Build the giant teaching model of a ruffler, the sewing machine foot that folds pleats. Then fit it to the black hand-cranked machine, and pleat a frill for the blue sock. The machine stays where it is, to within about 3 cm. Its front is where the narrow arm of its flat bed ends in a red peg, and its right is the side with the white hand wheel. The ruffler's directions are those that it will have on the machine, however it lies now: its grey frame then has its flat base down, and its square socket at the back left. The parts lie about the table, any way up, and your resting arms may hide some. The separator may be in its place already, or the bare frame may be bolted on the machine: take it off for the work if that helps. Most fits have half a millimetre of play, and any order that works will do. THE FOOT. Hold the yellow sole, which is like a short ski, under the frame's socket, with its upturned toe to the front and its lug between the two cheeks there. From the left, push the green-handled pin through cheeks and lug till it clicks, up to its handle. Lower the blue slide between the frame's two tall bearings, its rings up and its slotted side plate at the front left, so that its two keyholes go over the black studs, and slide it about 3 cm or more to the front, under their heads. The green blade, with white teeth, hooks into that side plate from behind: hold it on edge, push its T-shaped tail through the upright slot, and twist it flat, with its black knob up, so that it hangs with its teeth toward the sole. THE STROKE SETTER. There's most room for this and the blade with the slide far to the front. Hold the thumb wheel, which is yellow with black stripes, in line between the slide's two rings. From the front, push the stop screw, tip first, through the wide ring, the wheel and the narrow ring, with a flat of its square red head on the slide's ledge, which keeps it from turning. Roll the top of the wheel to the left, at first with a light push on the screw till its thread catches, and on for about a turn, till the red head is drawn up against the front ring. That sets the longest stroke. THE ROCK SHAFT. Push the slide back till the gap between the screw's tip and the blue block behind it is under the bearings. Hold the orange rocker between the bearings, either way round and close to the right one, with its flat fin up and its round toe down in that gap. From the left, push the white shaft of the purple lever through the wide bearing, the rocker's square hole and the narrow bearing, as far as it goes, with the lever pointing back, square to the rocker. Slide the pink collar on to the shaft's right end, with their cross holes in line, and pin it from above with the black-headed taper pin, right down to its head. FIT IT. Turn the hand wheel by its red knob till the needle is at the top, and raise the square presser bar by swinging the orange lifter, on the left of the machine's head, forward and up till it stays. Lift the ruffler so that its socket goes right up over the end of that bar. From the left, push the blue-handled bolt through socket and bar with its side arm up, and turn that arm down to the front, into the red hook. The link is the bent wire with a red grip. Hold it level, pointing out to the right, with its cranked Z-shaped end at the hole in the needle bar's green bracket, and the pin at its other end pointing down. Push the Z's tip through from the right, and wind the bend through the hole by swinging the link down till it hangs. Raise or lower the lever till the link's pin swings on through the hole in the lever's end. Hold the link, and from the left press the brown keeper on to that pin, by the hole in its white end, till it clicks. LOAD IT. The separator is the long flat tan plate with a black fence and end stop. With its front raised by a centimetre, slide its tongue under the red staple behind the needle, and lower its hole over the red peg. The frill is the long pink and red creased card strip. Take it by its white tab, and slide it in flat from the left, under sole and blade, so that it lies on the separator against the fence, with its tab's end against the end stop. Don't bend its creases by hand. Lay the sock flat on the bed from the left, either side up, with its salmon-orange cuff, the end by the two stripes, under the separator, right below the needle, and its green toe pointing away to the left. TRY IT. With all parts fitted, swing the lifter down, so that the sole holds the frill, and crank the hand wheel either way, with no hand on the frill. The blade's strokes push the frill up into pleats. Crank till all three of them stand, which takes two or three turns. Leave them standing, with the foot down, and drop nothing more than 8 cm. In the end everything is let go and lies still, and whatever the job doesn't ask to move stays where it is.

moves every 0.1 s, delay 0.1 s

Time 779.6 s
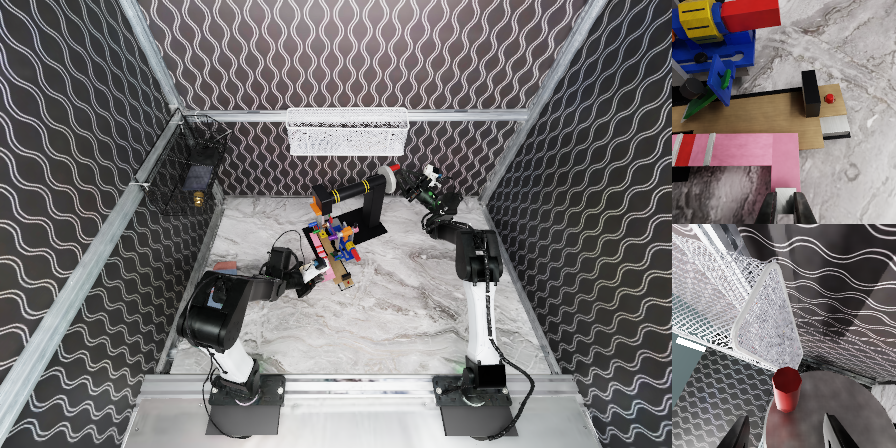C550 R556662440429465561484592535044 L487714365570560538538513408011

L503505497495502498500
L503504497495502499500
L502502498497501499500
L501501498
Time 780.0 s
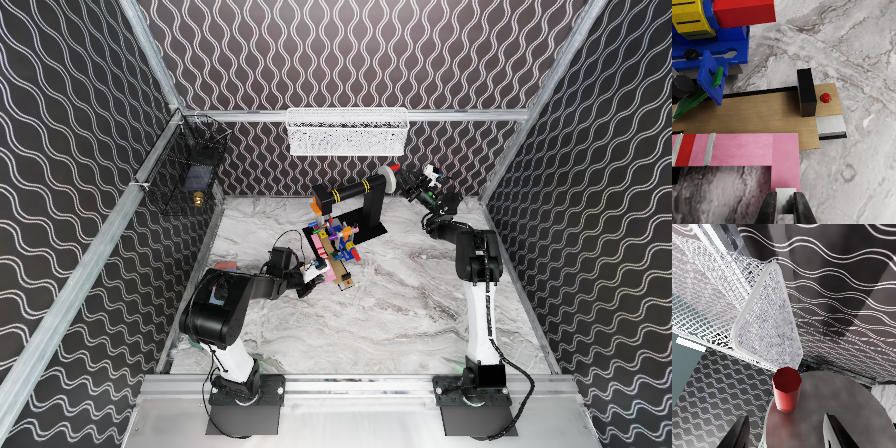C550 R556662440429465561484592535044 L488715365571561535537510408011

L500501498
L500501498
L500502499
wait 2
L500503500499501500500
L499505502
L500504503499503500500
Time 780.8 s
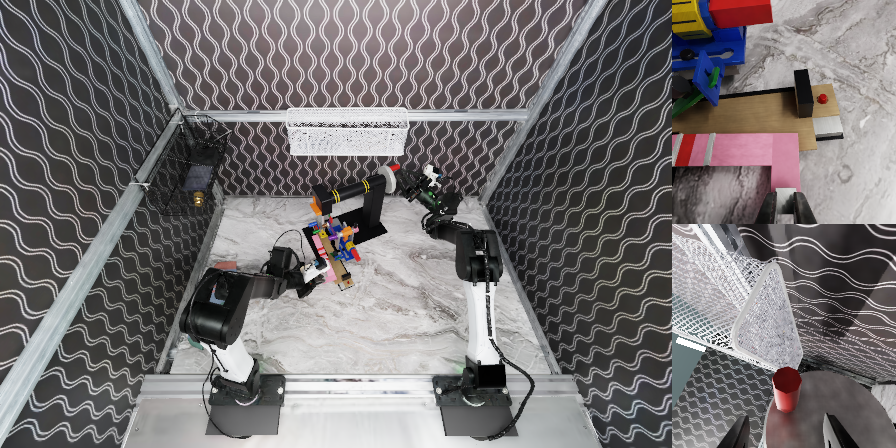C550 R556662440429465561484592535044 L488716364572561533536508407011

L502501505500504500500
L502500504501504501500
L502500502502503501500
L502500501502503501500
